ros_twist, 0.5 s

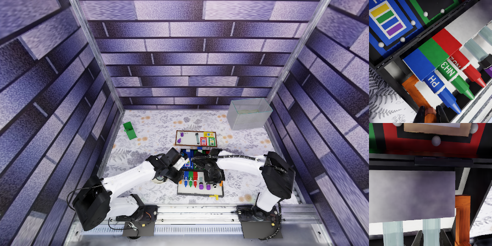R 138 -97 53, -8 -15 -98, 2 -99 15, 17. L 154 87 83, 8 -45 -89, -62 -72 30, 14. Camera -143 68 886, 65 0 -76, 0 -100 0

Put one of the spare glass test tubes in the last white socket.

right_twist: {linear: {x: 0.018, y: -0.001, z: -0.009}, angular: {x: -0.01, y: -0.02, z: -0.01}}
right_gripper: {position: 0.014}
left_twist: {linear: {x: 0.000, y: 0.000, z: 0.000}, angular: {x: 0.00, y: 0.00, z: 0.00}}
left_gripper: {position: 0.000}
